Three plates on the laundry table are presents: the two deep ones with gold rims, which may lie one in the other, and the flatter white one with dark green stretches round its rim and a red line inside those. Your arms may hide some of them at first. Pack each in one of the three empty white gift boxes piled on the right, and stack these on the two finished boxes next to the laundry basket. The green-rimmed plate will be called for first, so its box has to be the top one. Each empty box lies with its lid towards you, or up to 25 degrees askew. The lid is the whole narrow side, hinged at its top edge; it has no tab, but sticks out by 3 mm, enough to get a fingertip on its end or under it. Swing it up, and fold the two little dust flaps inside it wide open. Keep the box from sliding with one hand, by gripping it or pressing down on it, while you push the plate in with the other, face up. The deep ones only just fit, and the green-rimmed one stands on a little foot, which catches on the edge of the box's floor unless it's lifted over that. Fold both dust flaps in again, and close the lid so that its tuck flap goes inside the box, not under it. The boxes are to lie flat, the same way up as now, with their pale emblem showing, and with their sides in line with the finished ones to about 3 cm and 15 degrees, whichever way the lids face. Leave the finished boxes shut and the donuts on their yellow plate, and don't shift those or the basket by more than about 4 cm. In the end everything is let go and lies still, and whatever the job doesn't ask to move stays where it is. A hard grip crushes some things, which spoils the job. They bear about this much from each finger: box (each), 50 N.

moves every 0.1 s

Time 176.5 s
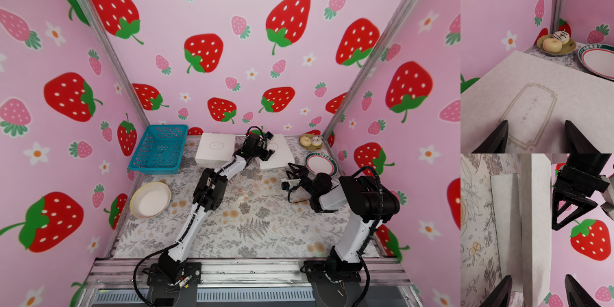C550 R578684377452516586497401516057 L558679407574539555560500420061

R489504521 L500509498498500502500
R489501522 L500509498498500502500
R492499517498500501500 L500509498498500502500
R494498513499500501500 L500509498498500502500
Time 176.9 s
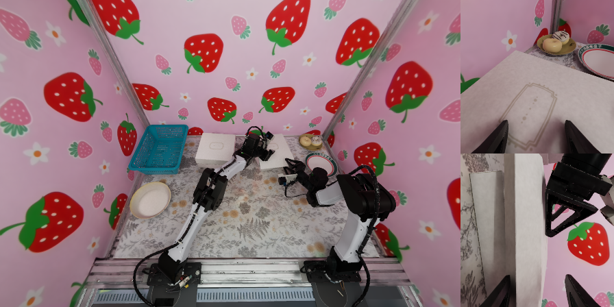C550 R575681382451515586496401515057 L558679407574539555560500420061

R496498508500500501500 L500508498498500502500
R495496508 L500509498498500502500
R495492509502500501500 L500509498498500502500
R495488510503500502500 L500508498498500502500
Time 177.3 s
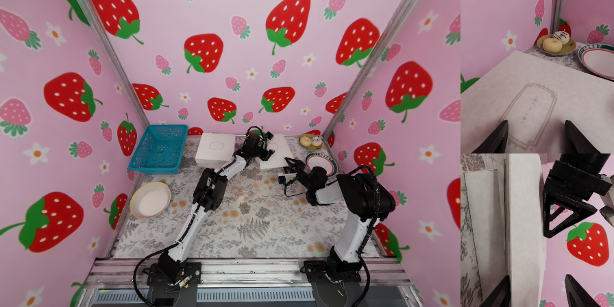C550 R575681383451514586496401514057 L558679407574539555560500420061

R492491517506500502491 L500509498498500502500
R489494524508500502491 L500508498498500502500
R486499530510500503483 L499511497497500503500
R485501531510500503487 L499512496496500503500
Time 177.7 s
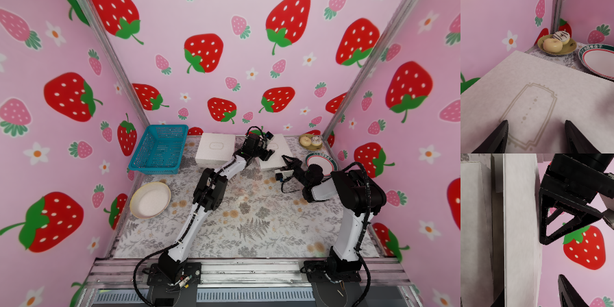C550 R572681389451509586496400508040 L558679407574539555560501420061

R489501523509500503484 L498503495496500504500
R492498515507500503490 L498493494495500504500
R495496509506500503482 L499481493495501504500
R495493508505500503486 L500469493497502503500
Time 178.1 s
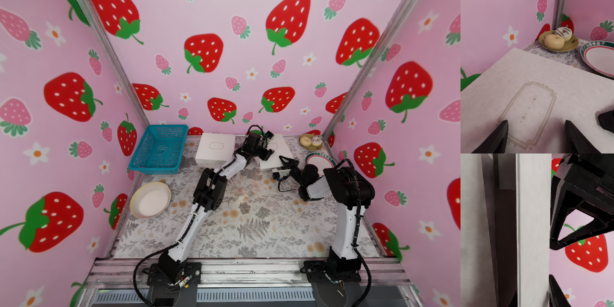C550 R570683393451506587497400505018 L557679407571544555561500421061

R495492506504500503485 L491459492
R495497504502499502491 L484449490
R495499504 L477437489501502496500
R495499504 L482437489502503495500
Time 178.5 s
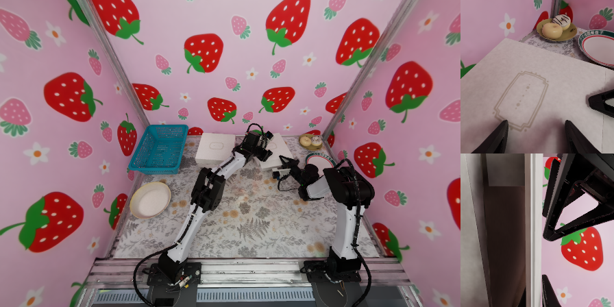C550 R570682393451504587497400503009 L554679403569552550560499420061

R495499503 L481426495504501494495
R495499503 L488426501507501492495
R497499504 L492427502509500491500
R500499503 L497426503510501490500
